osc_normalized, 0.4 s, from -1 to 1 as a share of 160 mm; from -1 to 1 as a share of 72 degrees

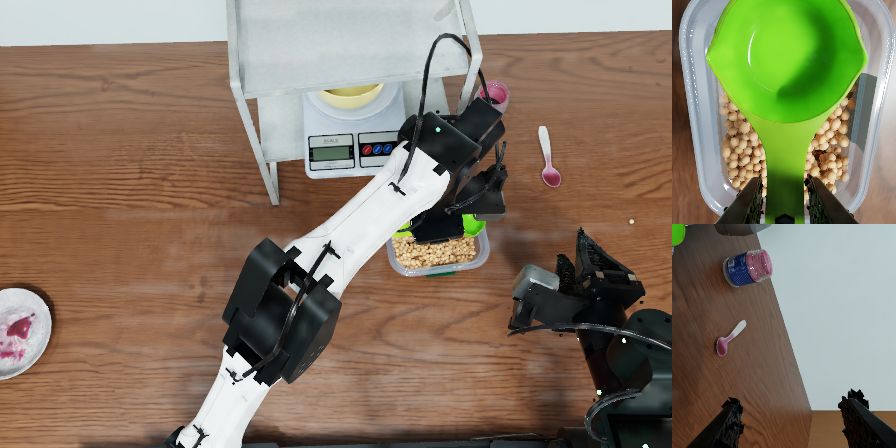R 259 -241 211, 95 4 -30, 30 -23 92, 41. L 332 -78 118, 1 -10 -100, -99 -12 0, 18. Camera 33 40 911, 36 3 -93, -1 -100 -3

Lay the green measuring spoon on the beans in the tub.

[0.000, 0.000, 0.000, 0.000, 0.000, 0.000, 0.06, 0.000, 0.001, -0.006, 0.000, 0.000, 0.000, 1.00]
